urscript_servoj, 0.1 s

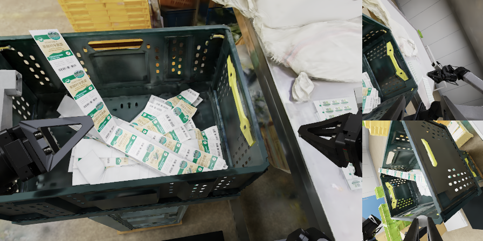R joints -52 70 50 -74 -48 -14, 205 -283 189, 57 50 -65, -39 -53 -75, 13. L joints 1 60 14 46 68 -62, 242 82 246, 40 -92 -1, -43 -20 88, 49. Camera 73 -9 588, 41 -13 -90, -15 -99 7
servoj([-0.9126, 1.2164, 0.8749, -1.2923, -0.8441, -0.2406]) # right
rq_move(220) # right
servoj([0.0100, 1.0415, 0.2478, 0.8064, 1.1781, -1.0841]) # left
rq_move(120) # left

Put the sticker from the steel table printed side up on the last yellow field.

servoj([-0.7922, 1.1422, 0.8188, -1.3086, -1.0433, -0.1967]) # right
rq_move(255) # right
servoj([-0.0244, 1.0942, 0.2672, 0.8717, 1.2134, -0.8987]) # left
rq_move(116) # left
